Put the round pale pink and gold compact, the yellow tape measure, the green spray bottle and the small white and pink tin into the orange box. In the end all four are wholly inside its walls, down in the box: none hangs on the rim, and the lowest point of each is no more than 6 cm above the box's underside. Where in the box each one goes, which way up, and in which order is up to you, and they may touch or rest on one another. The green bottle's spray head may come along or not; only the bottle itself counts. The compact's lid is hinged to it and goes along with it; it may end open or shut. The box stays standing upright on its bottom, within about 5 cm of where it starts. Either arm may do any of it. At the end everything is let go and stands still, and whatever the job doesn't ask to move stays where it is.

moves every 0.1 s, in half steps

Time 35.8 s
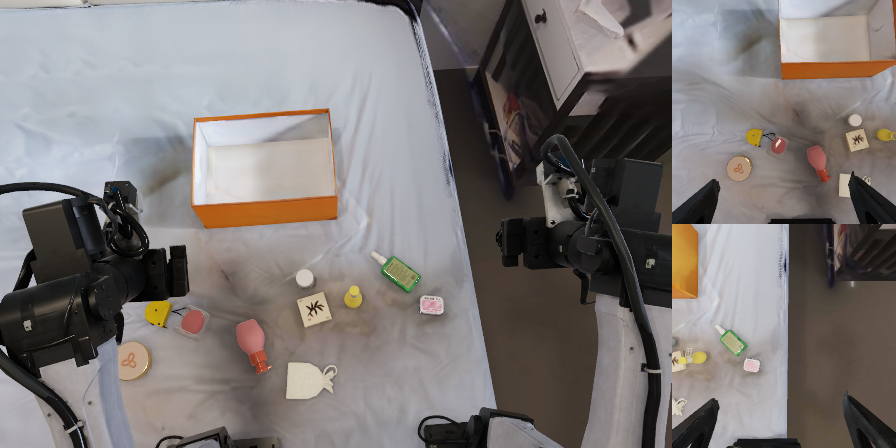C567 R569664312496588547600500508092 L433661302496587549600501505092

L490514499498496499480
L480530498497492497480
L468546496494478494490
L459548496495468490500
L460550494495458488500
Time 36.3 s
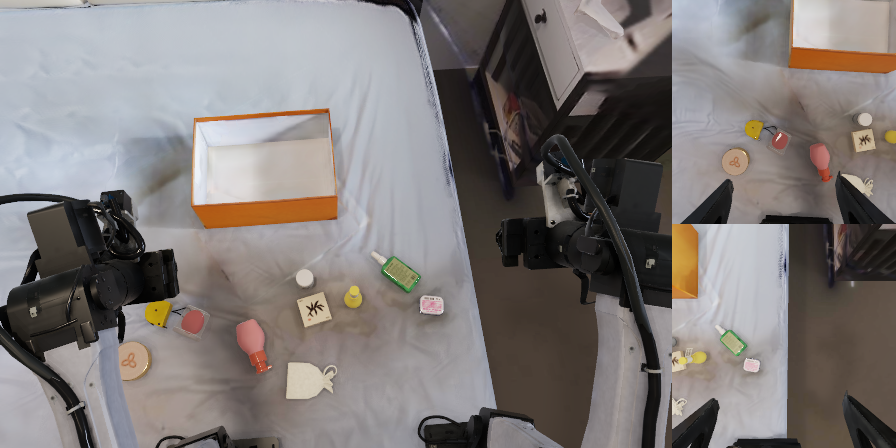C567 R569664312496588547600500508092 L428671301496591542599498515072

L458550494493452489500
L460552494493448489500
L457554495492444491500
L457562495492442493500
L459564496490442493500
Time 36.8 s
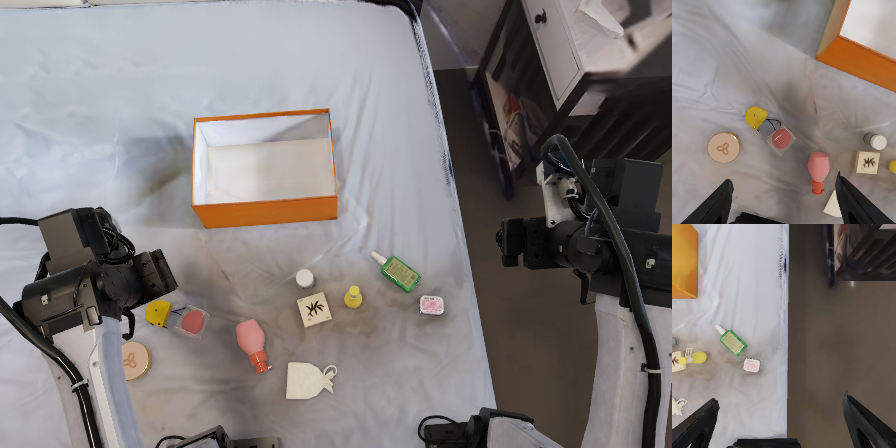C567 R569664312496588547600500508092 L423683300491594533589493544072

L459564496489442495500
L459564496491440495500
L461566497492440498500
L462566495492438500500
L464566495493438502500
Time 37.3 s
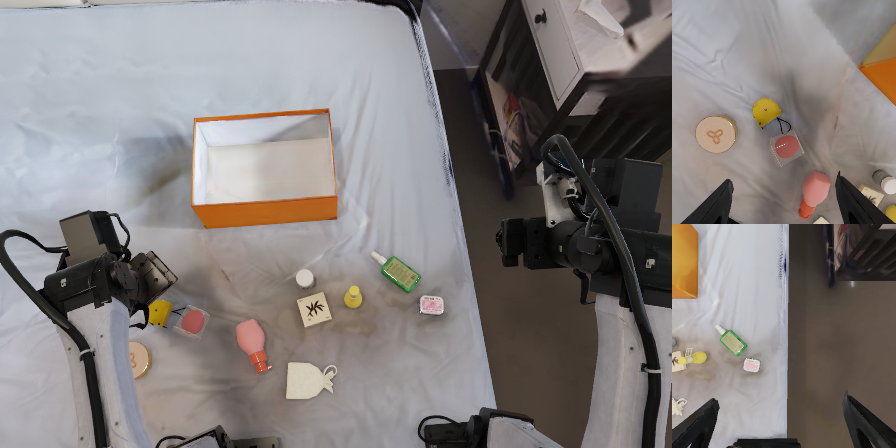C567 R569664312496588547600500508092 L417698300485596522569494572072

L466566496493438502500
L468566495493440504500
L470564497494442505500
L474560496496446507500
L478554497496452507500
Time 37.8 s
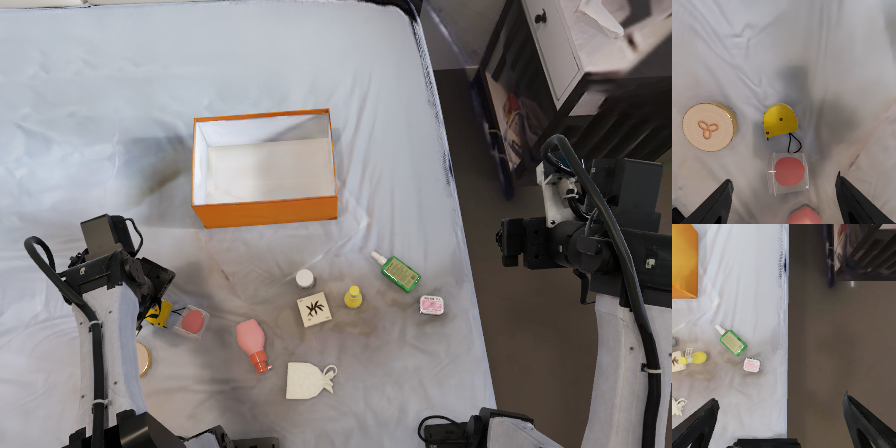C567 R569664312496588547600500508092 L413712299480597511541499591072

L480546498498462508500
L483542501498472508500
L485536500500482506500
L487534500500488506500
L490522499499492504500
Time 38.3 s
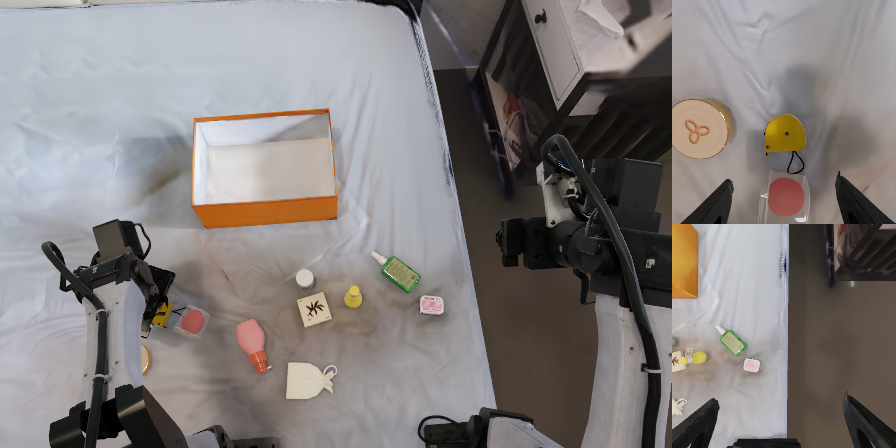C567 R569664312496588547600500508092 L411720299477597507528500596072

L490520499499494504500
L489520501499496504500
L491518502
L492518500
L489516501
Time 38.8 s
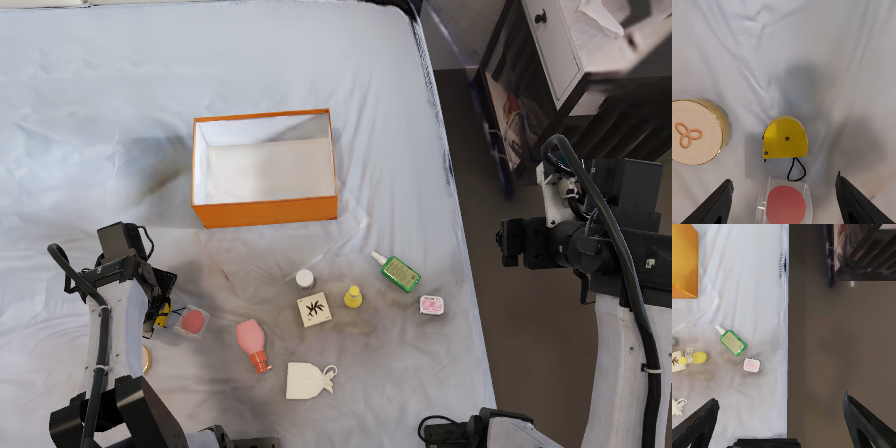C567 R569664312496588547600500508092 L411723299477597507528500596072

L490514499
L492516500
L489516501
L489512501
L490508499
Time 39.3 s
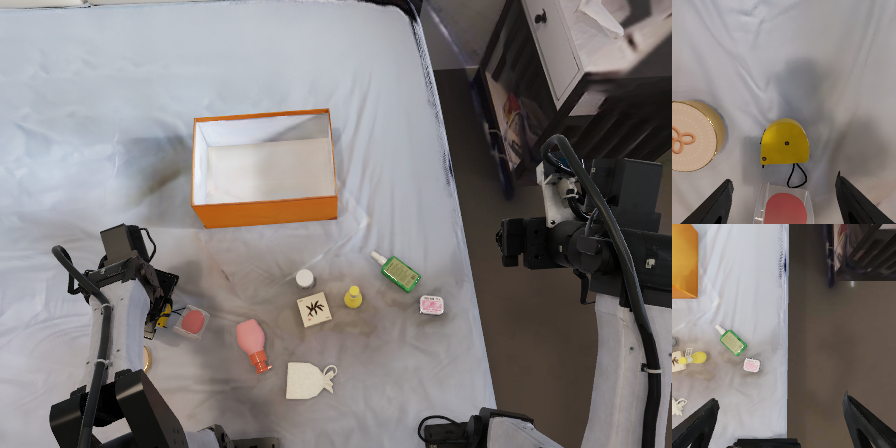C567 R569664312496588547600500508092 L411726299477597506528500596072

L490504499
L490504499
L490502499
L489502501
L489502501
L489502501
L489502501
L489502501
L489502501
L492502500
L494500498
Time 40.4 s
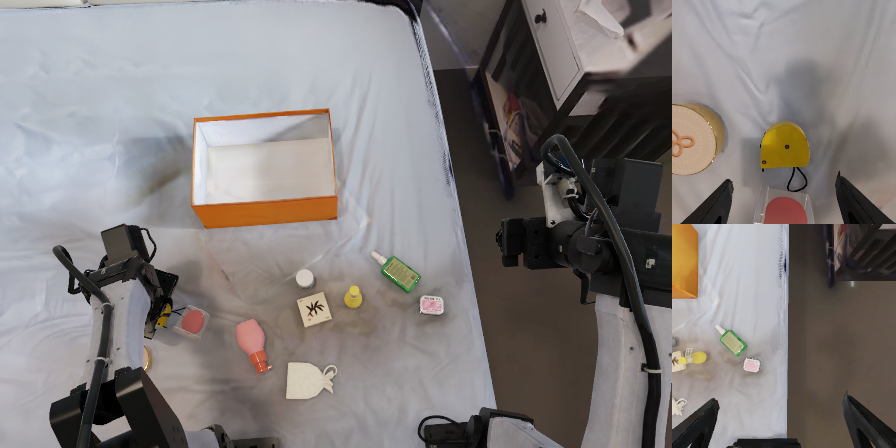C567 R569664312496588547600500508092 L410726299476597506527501596072

L494500498
L496500499
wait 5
L496514499499502502500
L496526499500504500500
L497536495498506499500
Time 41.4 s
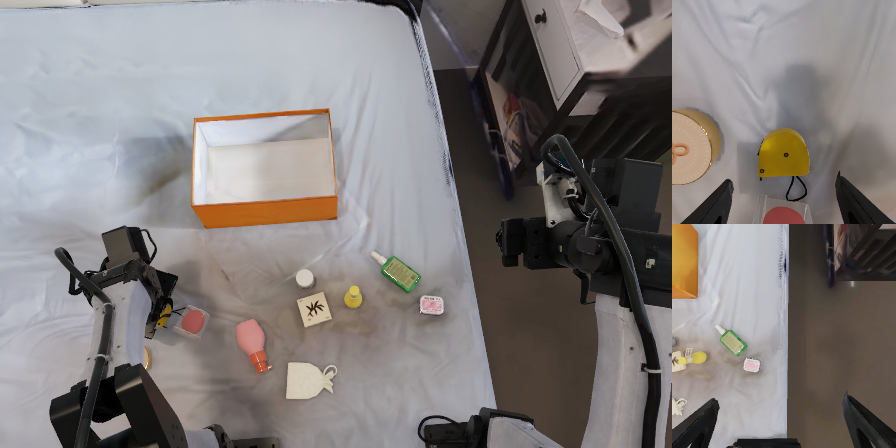C567 R569664312496588547600500508092 L409729300475596507527500596072

L498538493498508499500
L499536496498508499500
L499532496496508499500
L501520496497506497500
L501518498499506498500
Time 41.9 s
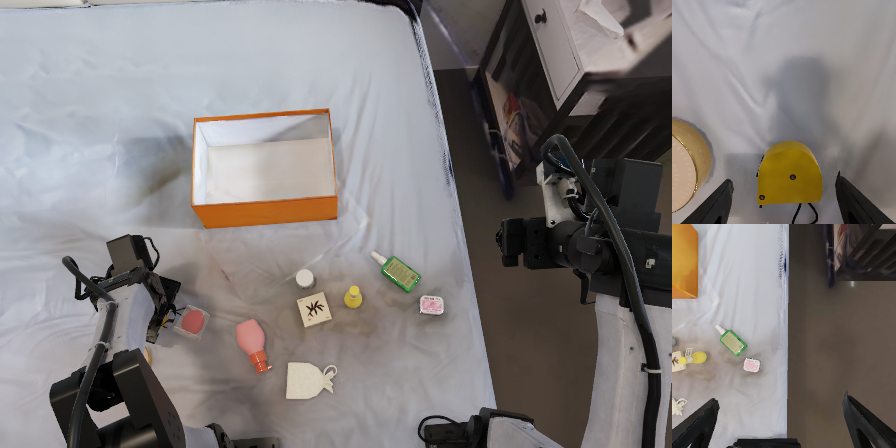C567 R569664312496588547600500508092 L408735299474596507528501596072

L502516501
L504516499499506498500
L504516499497506497500
L502516501
L502514501
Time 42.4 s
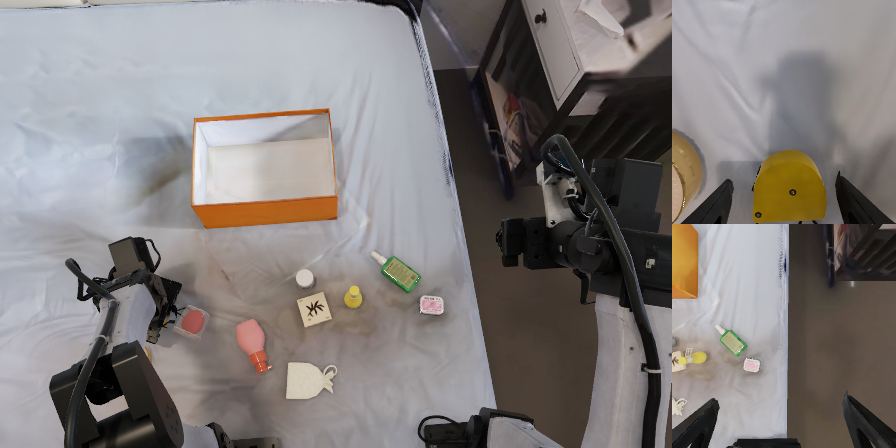C567 R569664312496588547600500508092 L408738299474596507529501596072

L505514497
L507514496
L507510496
L507506496
L505504497499504498460
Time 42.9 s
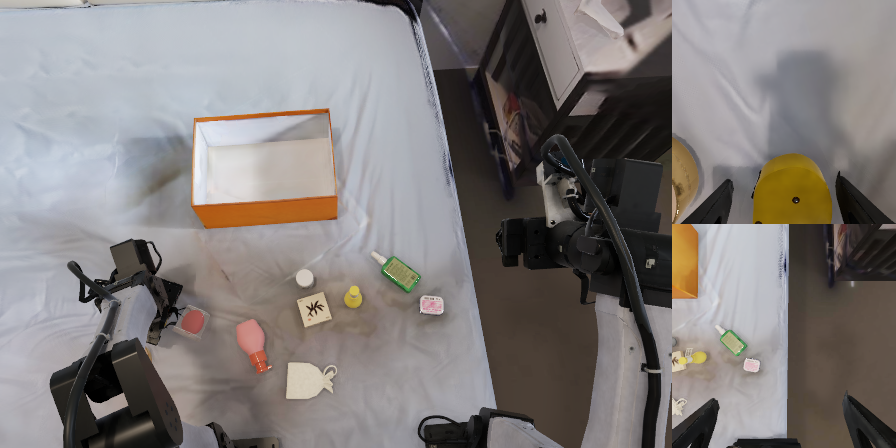C567 R569664312496588547600500508092 L408740299474596507529501596062

L505504497499504498460
L506504495499504498460
L506504495499504498460
L507504496499504498460
L507504496499504498460
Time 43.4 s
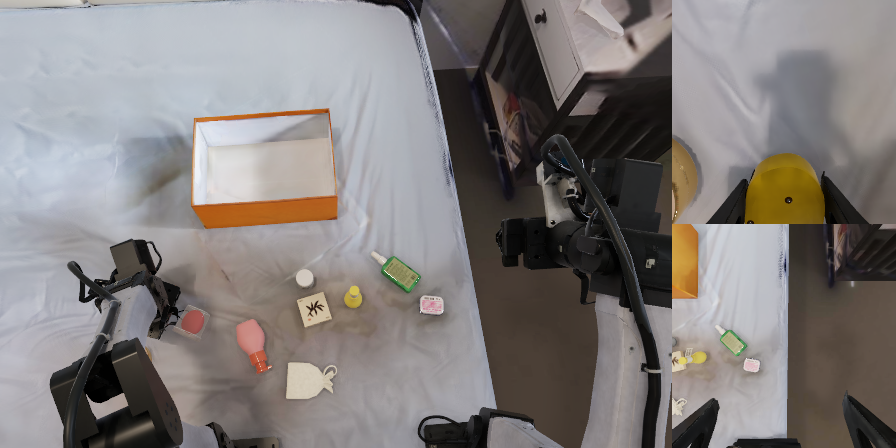C567 R569664312496588547600500508092 L408740299474596507529500596050

L506504495
L506504495
L507504496
L507504496
L506504495
L507504496
L507504496
L506504495
L506504495
L507504496
L507504496
L506504495
L506504495
L507504496
L507504496
L506504495
L506504495
L507504496
L507504496
L506504495
L506504495
L507504496
L507504496
L506504495
L506504495
L493496502
L476486510
L469456520
L466428529
L476404539508508502490
L483394537511508503490
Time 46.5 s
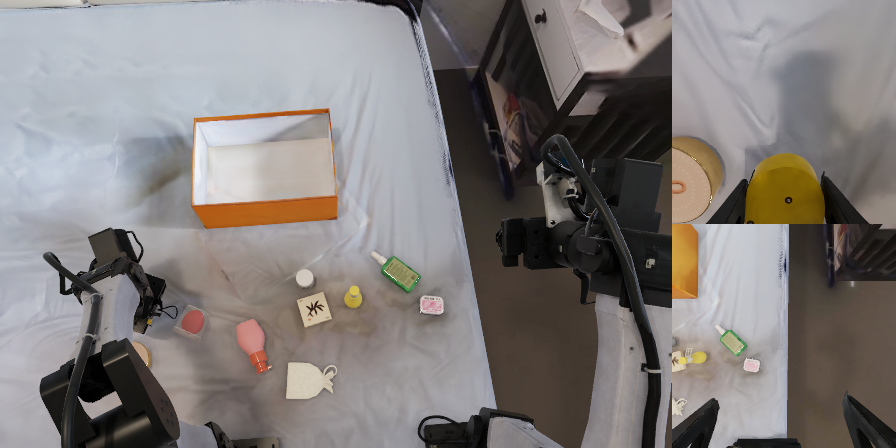C567 R569664312496588547600500508092 L403732300476597503528504596050

L497376524513508504490
L506354521515506505490
L513344519519506508490
L521344519519506508490
L533360522517510505490
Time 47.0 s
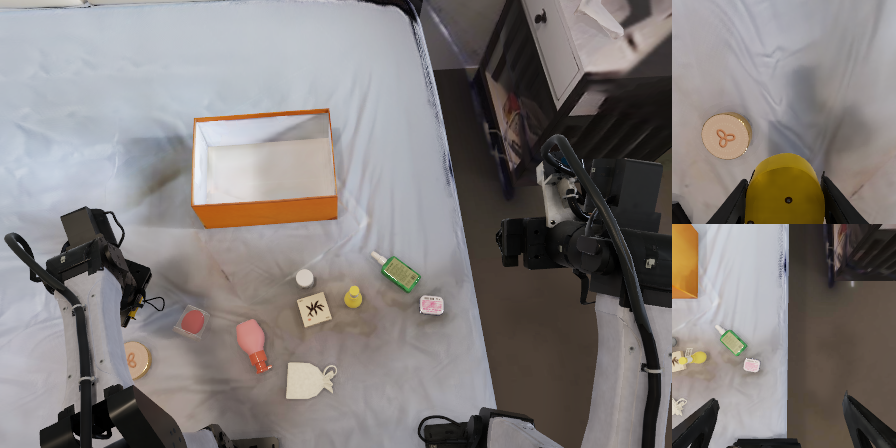C567 R569664312496588547600500508092 L406708299476597504530504595050

L541376531517512505490
L551402545515518505490
L559420553514524502490
L563436561514528502490
L564450565511530499490
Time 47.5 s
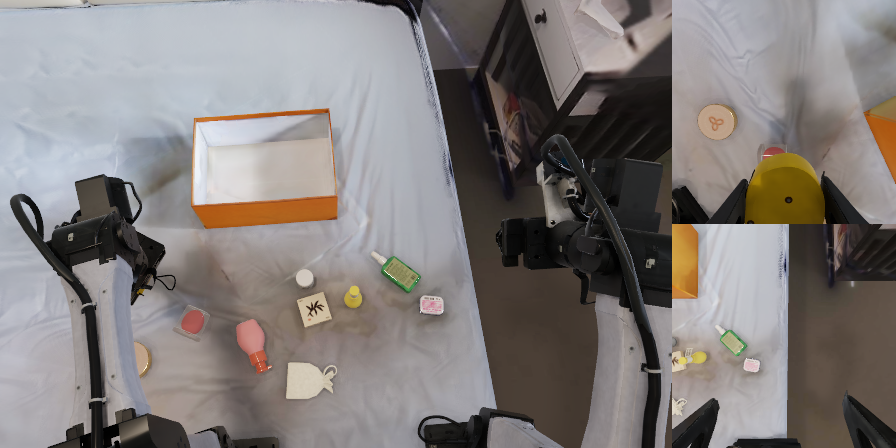C567 R569664312496588547600500508092 L416693307475596513543499590050

L565466568507532498490
L566472570507534498490
L568476571507536498490
L570476571507538498490
L570478573507540498490
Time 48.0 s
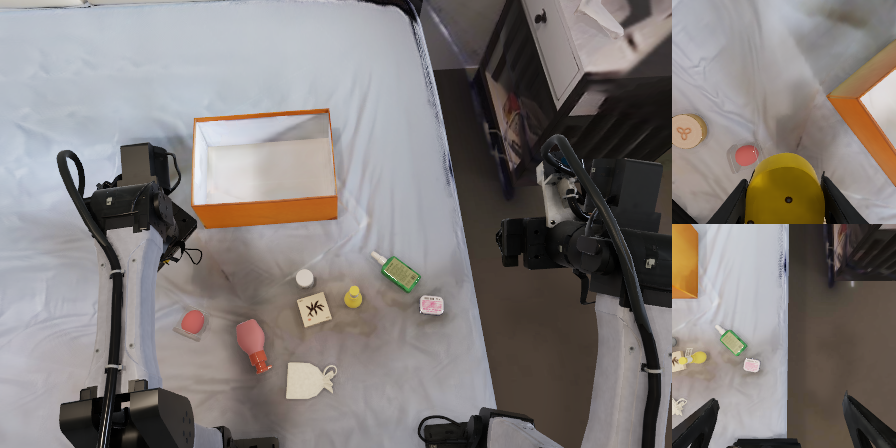C567 R569664312496588547600500508092 L427692320477596519559498581050

L572478574509540497490
L572478574509540497490
L571478578509540497490
L572480580511540497490
L572482578511540499490
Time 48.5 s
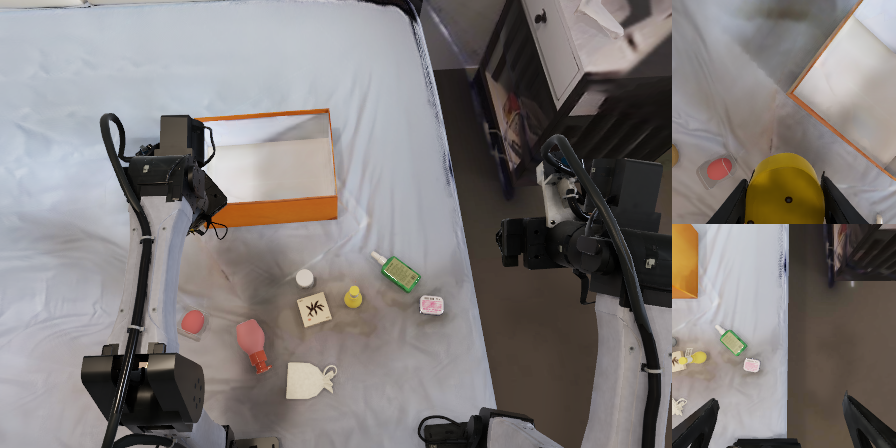C567 R569664312496588547600500508092 L437692333481595524573497568050

L575482577511542499490
L575482577511542499490
L573484576513542500490
L573486576513542500490
L575490575512542502490
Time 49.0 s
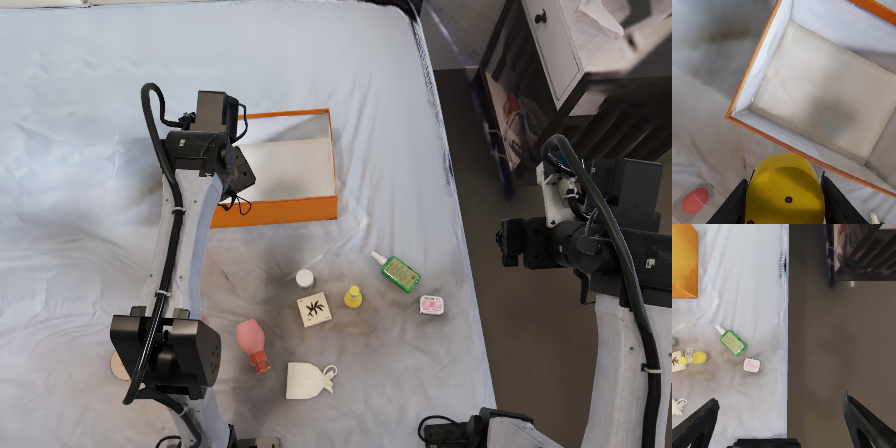C567 R569664312496588547600500508092 L449693349486594532587497549050

L575492575510542501490
L574498575510542501490
L572504572510542501490
L568516566510536501490
L566524564508532500490
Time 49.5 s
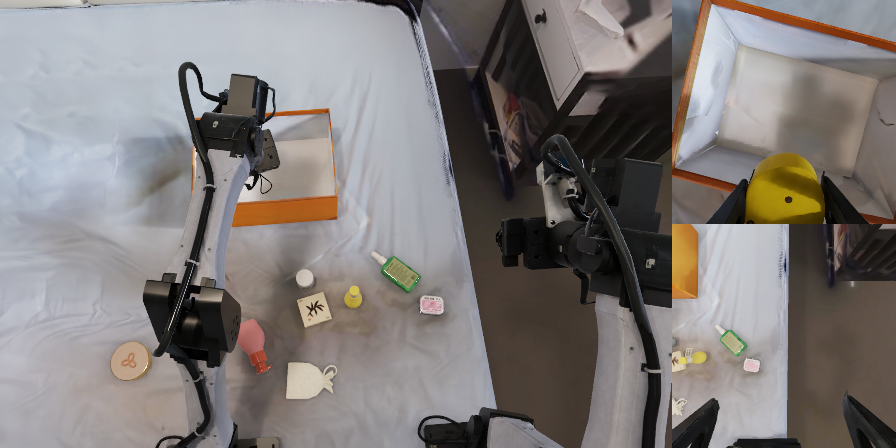C567 R569664312496588547600500508092 L459698363490592538595498531050

L553540547504526499490
L541552537505520497490
L528560523501514498490
L522578509492512498490
L521586506488510498490
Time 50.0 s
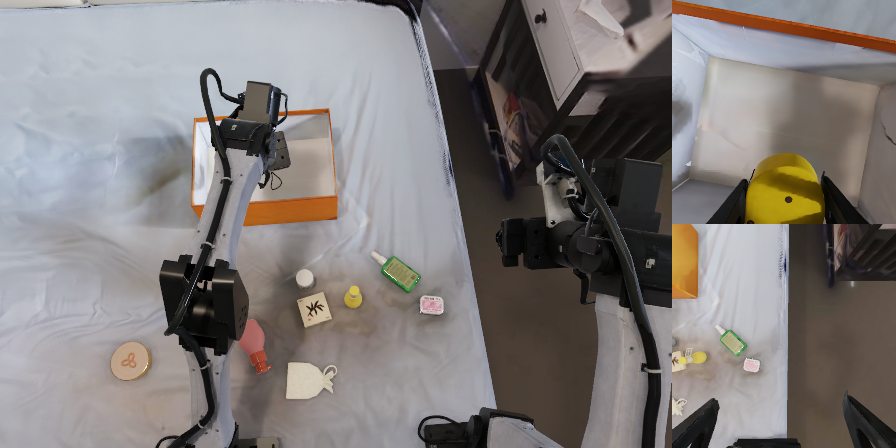C567 R569664312496588547600500508092 L462711371491591541597498525050

L519590506488510498490
L519582508490510497490
L519574506490508497490
L519564506490508497490
L519558506493508496490
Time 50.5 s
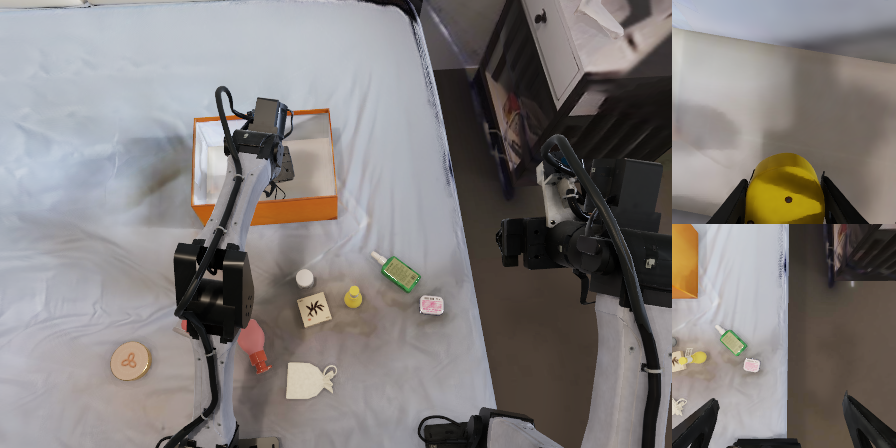C567 R569664312496588547600500508092 L462727372490593534597501525050

L520548510495508496490
L519538508497508495490
L519534508497508495490
L518528510497508495490
L515520505497508495490
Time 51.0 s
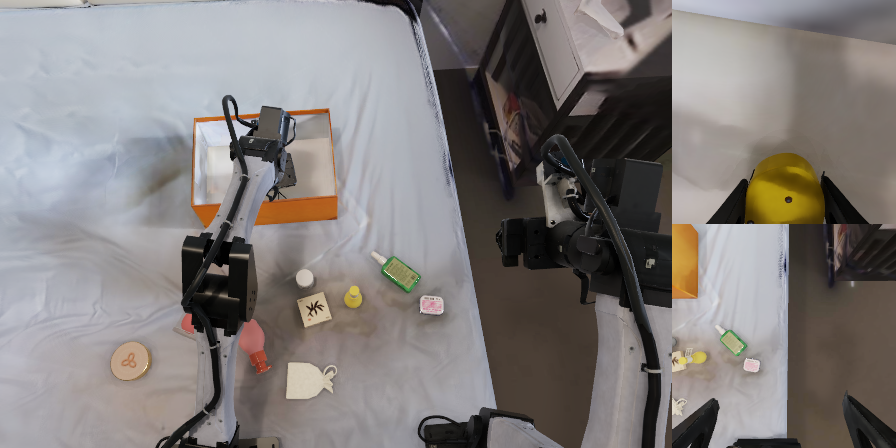C567 R569664312496588547600500508092 L462736373490595531597502524050

L516518509499508496490
L515508511502508494490
L515506511502508494490
L515508507499508496490
L514512502499506496490
L514512502501506496490
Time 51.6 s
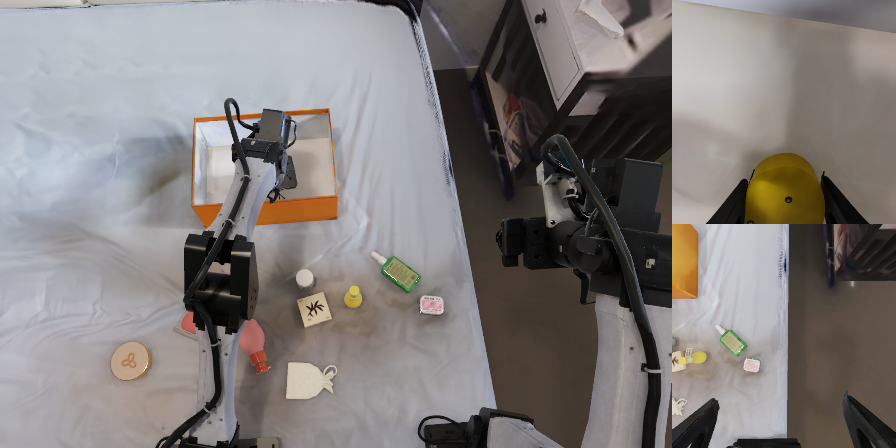C567 R569664312496588547600500508092 L462738373490595531597502524050

L513518498499506496490
L512524493499506496490
L513524491497506495490
L513524491495506496490
L513524491495506496490
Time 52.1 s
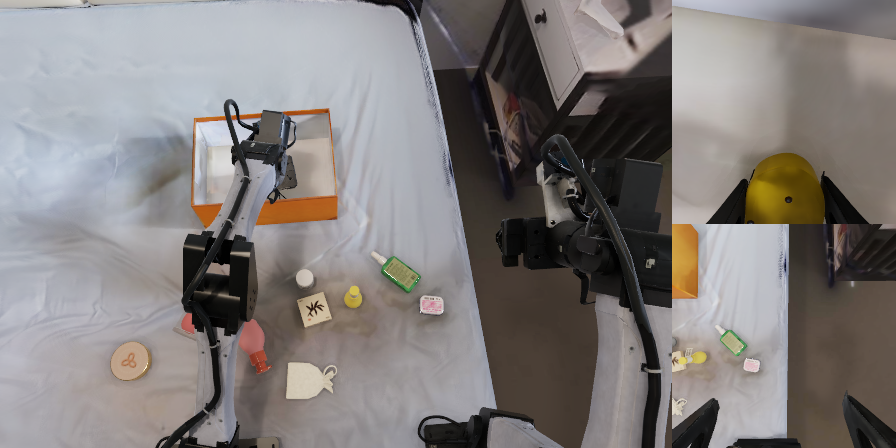C567 R569664312496588547600500508092 L462738373491594533597501524050

L513522491495506496490
L513524491495506496490
L513524491495506496490
L513524491495506496490
L513522491495506496490
L513524491495506496531
L513522491495506496531
L513522491495506496524
L520522489494508494500
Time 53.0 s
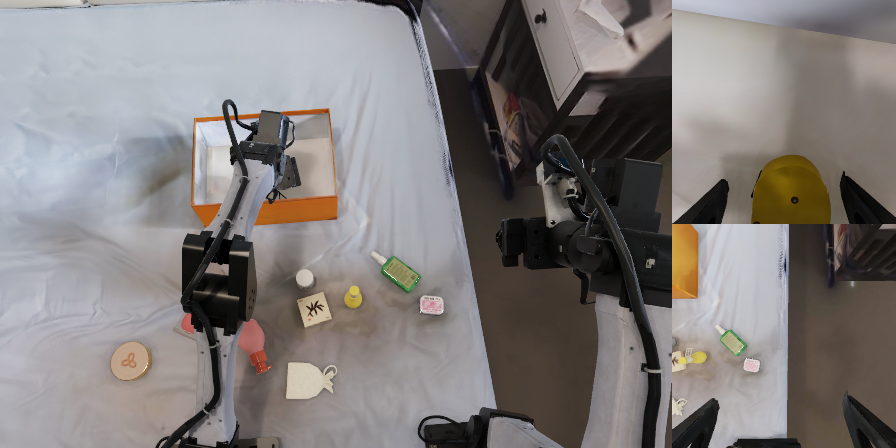C567 R569664312496588547600500508092 L461738374489594534597502525079

L520522489494508494500
L520522489494508494500
L520522489493508496500
L520522489493508496500
L520522489494508494500
L518522489494508494500
L518522489493508496500
L520522489493508496500
L520522489493508496500
L518522489493508496500
R517500499500506500500 L519492499495508494500
R533500495500514500500 L520464508495508494500
R530500497500512500500 L523464513497508495500
R542500494500516500500 L522436517510506495500
R555500490500522500500 L520416508514506496500
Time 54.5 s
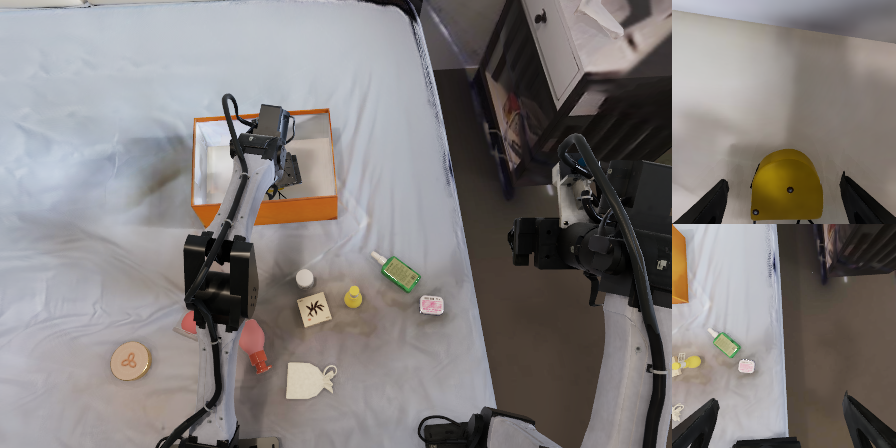C567 R575664311500588547600500500092 L462736374491595530597502524079

R549500490500520500500 L518414503512506495500
R545500489500518500500 L517386499516506494500
R546500487500518500500 L519362499521506494500
R548500485500520500500 L519352493523506494500
R546500485500518500500 L521356487520504496500
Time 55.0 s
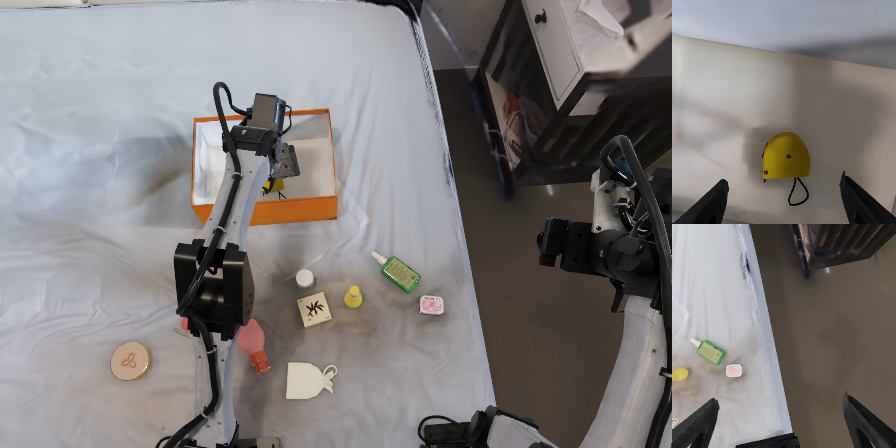C567 R585664309507588546599500485092 L462722373492593535597500524079

R544500484500518500500 L525366478516504496500
R538500484500516500500 L527384479514504496500
R538500484500516500500 L542386477518500497500
R541500483500518500500 L553378470520496496500
R541500481500518500500 L563384456518492495500
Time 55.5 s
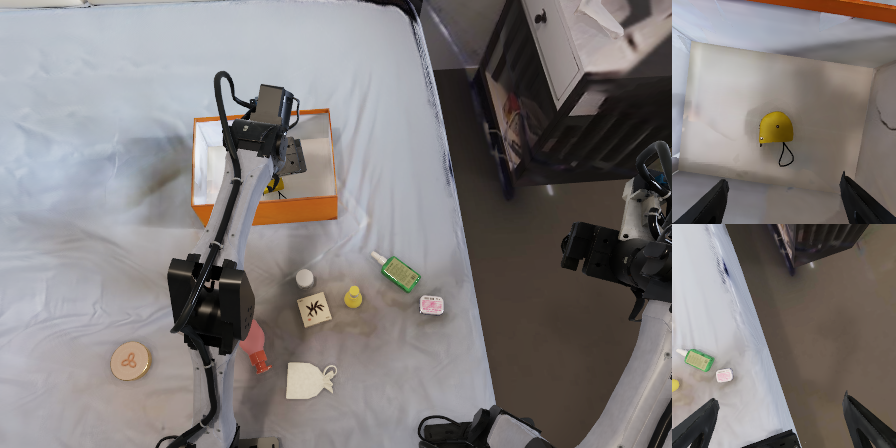C567 R593664306513588545596500473092 L468709367493592538597498523079

R539500481500516500500 L566400449516488496500
R534500483500514500500 L564426442513484498500
R530500484500514500500 L562442439511480499500
R526500485500512500500 L560448439511480499500
R525500487500510500500 L559444443513478498500
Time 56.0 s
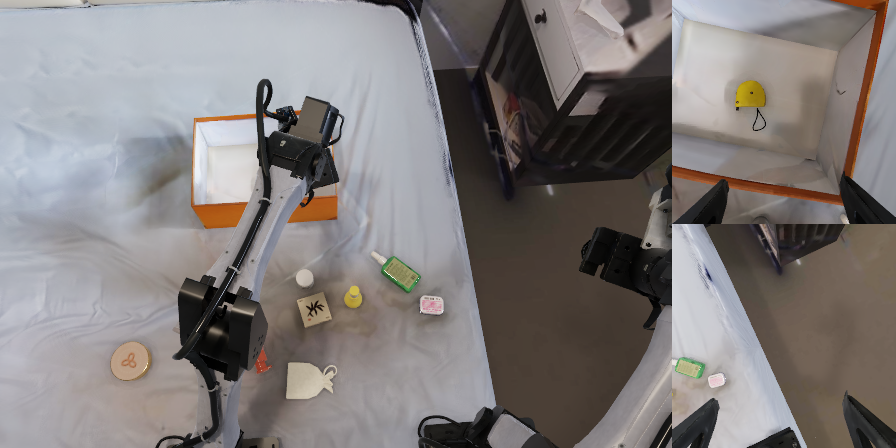C567 R600664302517588544593500463092 L482702357490591540596497529079

R523500486500510500500 L558446440513478498500
R521500487500510500500 L558448440513478498500
R518500489500508500500 L560454441513478498500
R517500491500508500500 L559456443513478498500
R512500493 L557456442514478496500
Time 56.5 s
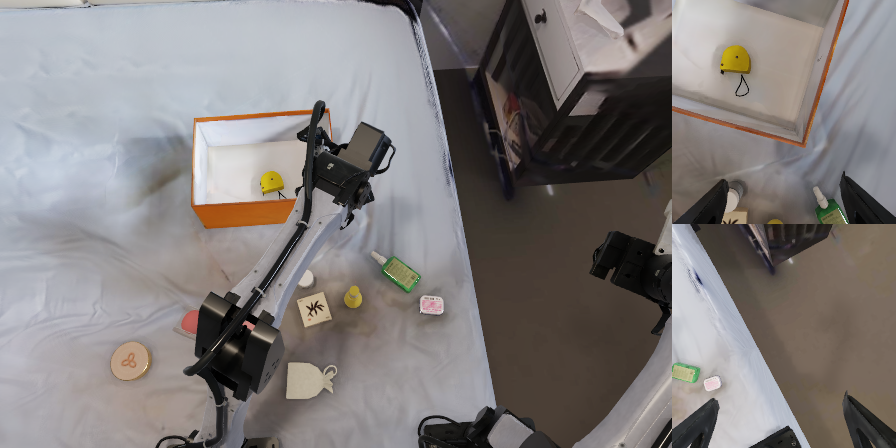C567 R603664300519588543591500459092 L495701347486590541593498536079

R507500496 L557456444514478496500
R505500497 L557456444514478496500
R505500497 L560456447516478494500
R504500499 L564458453517478493500
L567460458519478491500
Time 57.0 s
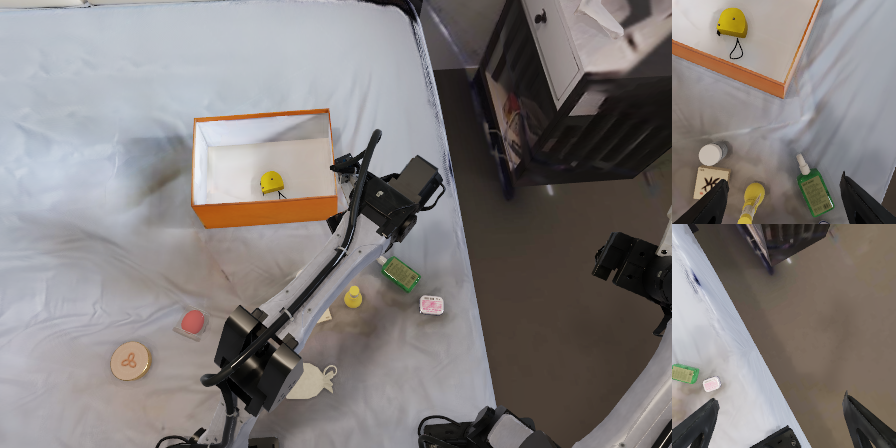C567 R604664300520588543590500457092 L509699333482589541589497546079

L568472460517478493500
L569488458514478496500
L568500460512478495500
L568504460514480494500
L563508463514480494500
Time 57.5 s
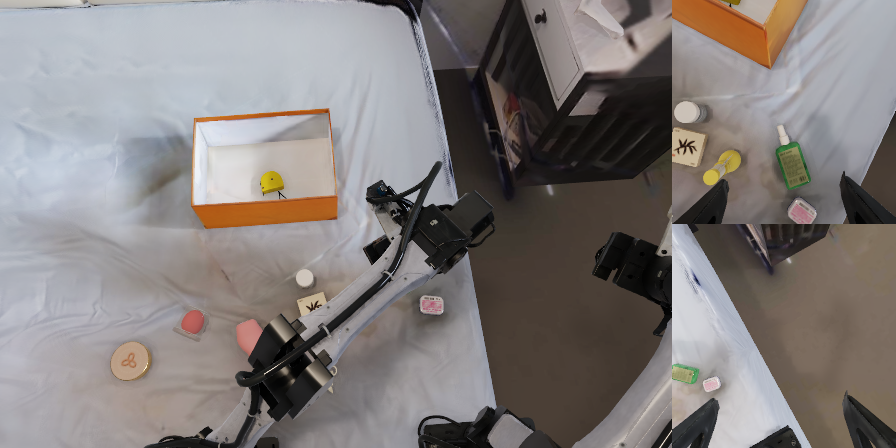C567 R604664300520588542590500457092 L523702323478588543584495554079

L559514464514480496500
L553528470512478495500
L547538477511480497500
L534542485511482497500
L523540492511484499500
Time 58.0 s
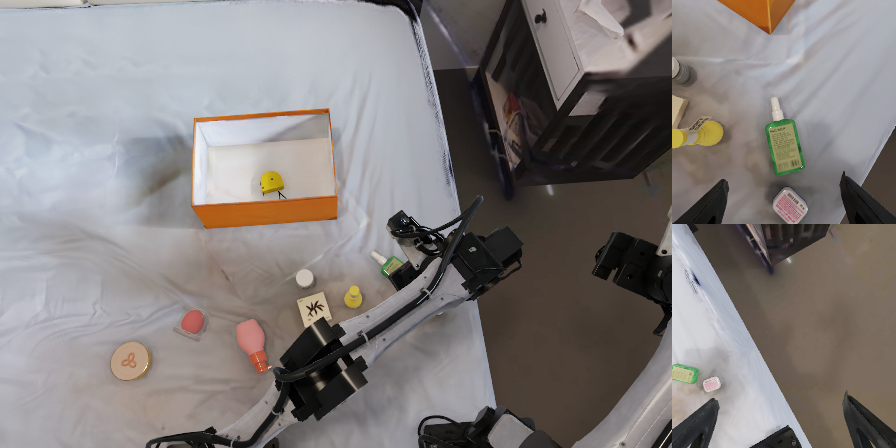C567 R604664300520588542590500457092 L532713317473587542578494562079

L513536498508486500500
L506542500505488506500
L501544502502492507500
L501538504502494507500
L500524506503496505500
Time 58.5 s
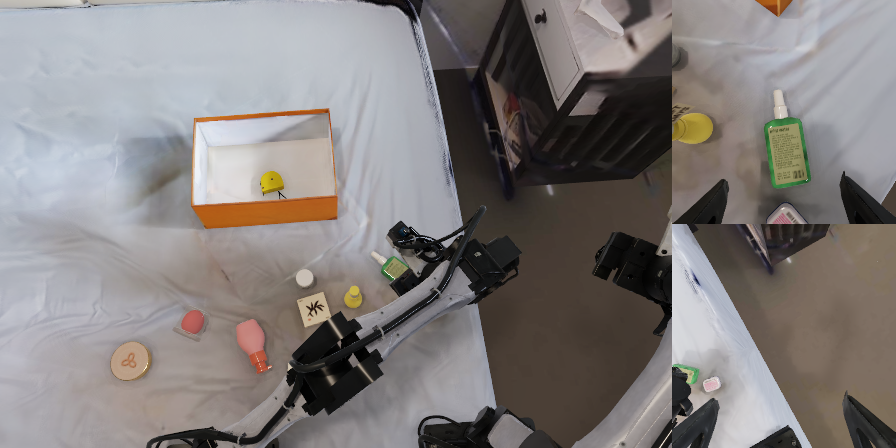C567 R604664300520588542590500457092 L532723317468586539574498567079

L500522506503498505500
L503510505
L502508507503498503500
L500508506
L502506509
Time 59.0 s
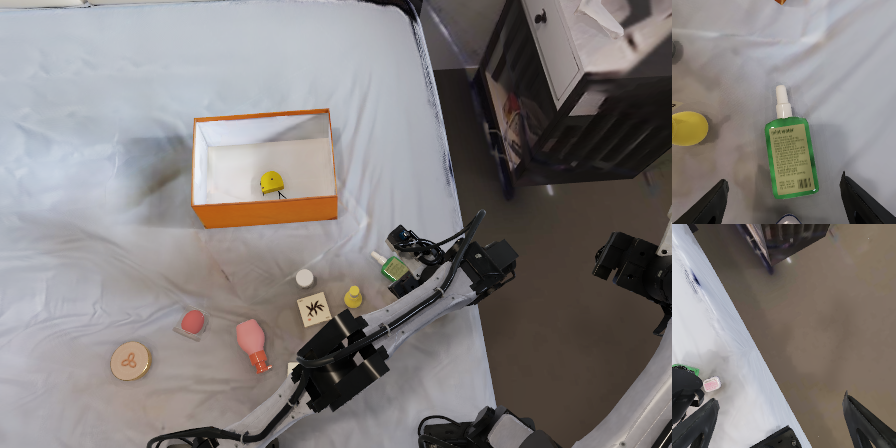C567 R604664300520588542590500457092 L532728317465586538574501567079

L500504508502498501500
L499506510
L499506510501498502500
L499506510
L500504513501498502500
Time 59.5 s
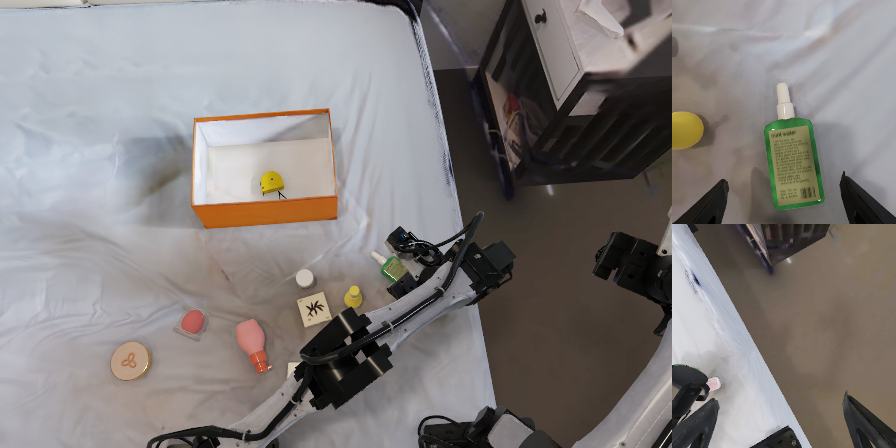C567 R604664300520588542590500457092 L532731317463586537574503567079

L503496511
L503490511
L502486509
L502484509
L502484509
L502484509
L502484509
L502484509
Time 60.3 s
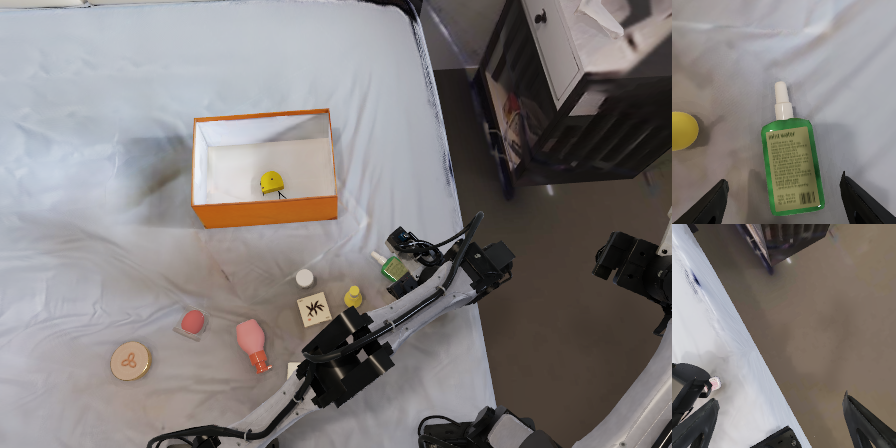C567 R604664300520588542590500457092 L532732317463585536574503567079

L502484509
L502486509
L500490506
L501492504
L499494504
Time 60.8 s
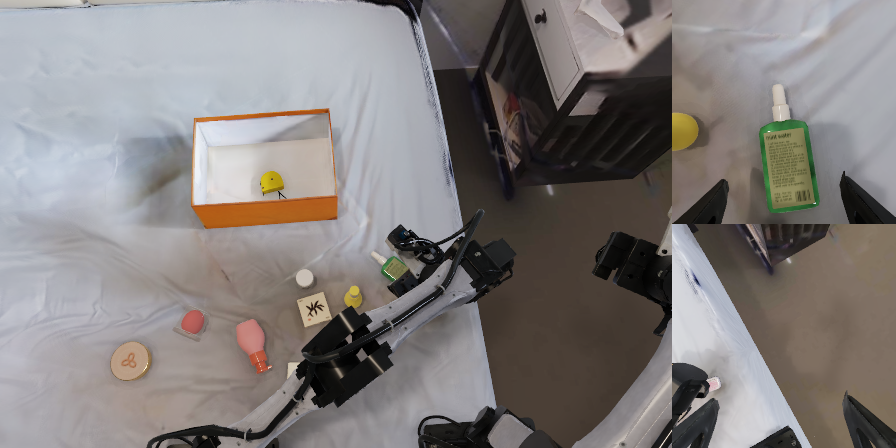C567 R604664300520588543590500457092 L532731318463585537574502568079

L499494504
L499494504
L499494504
L499494504
L499494504
L499494504
L499494504
L501494504
L501496502
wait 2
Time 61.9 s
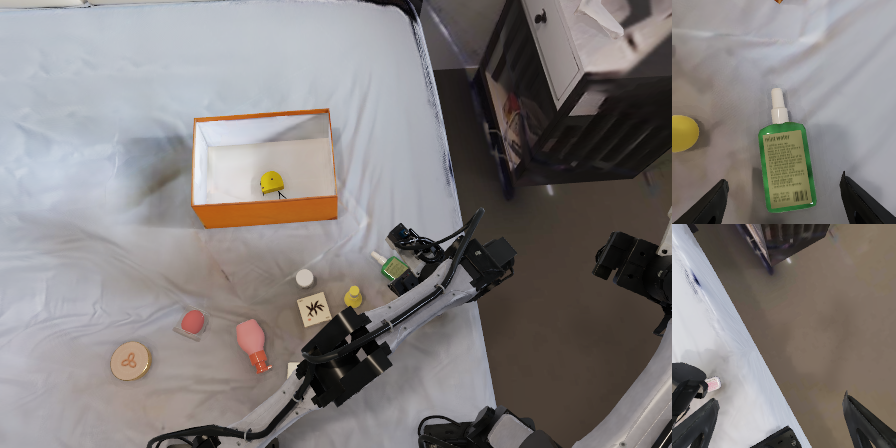C567 R604664300520588543590500457092 L532730318463585538573501568079

hold
L498516501
L498528501
L491538502
L487544500
L488534498
L488532498
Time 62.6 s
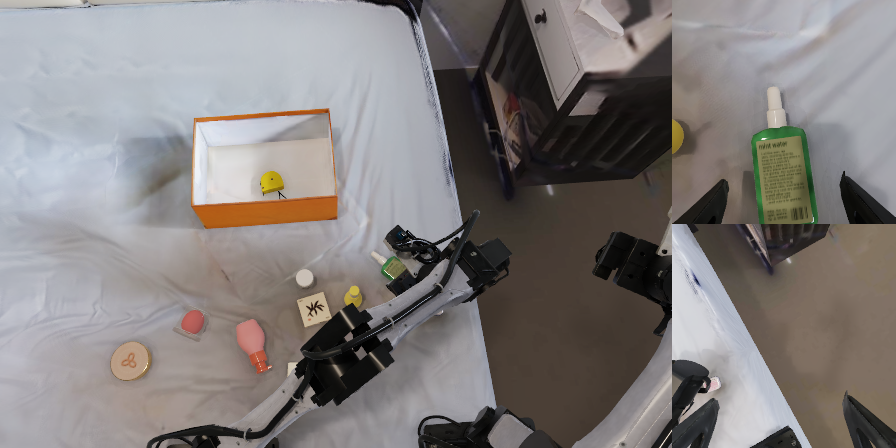C567 R604664300520588543590500457092 L532734320464585538573500569079

L488532498
L489530497
L489528497
L489530495
L487528494497504503500
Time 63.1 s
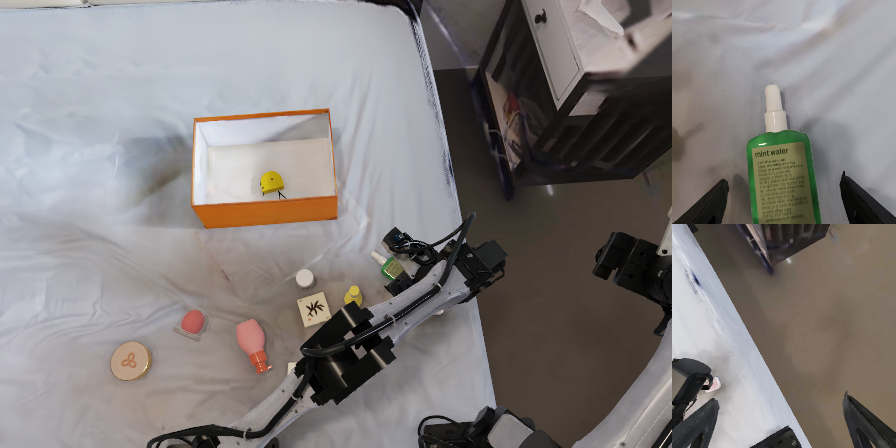C567 R604664300520588543590500457092 L531738320464585538572500569079

L486526492497504503500
L486520490497504503500
L487514488495504503500
L489516486493502504500
L491514487493502502460
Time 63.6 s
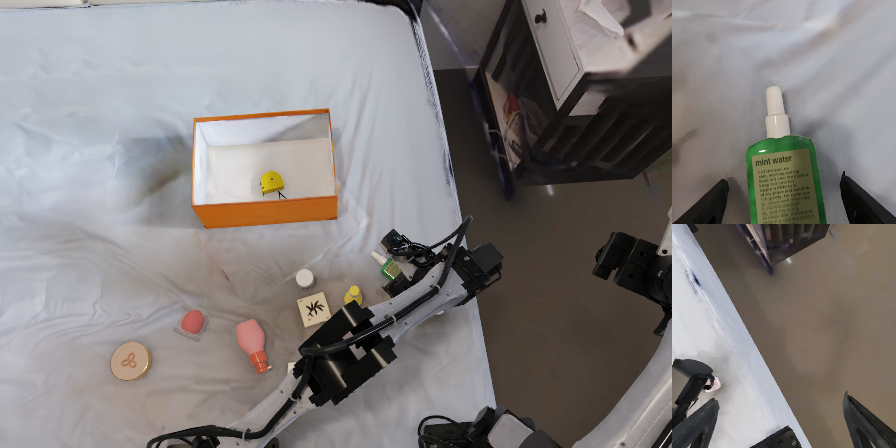C567 R604664300520588543590500457092 L530739320464584540573499568069

L493514488493502502460
L493516488493502502460
L495514488493502502460
L495514488493502502460
L495514488494502500460
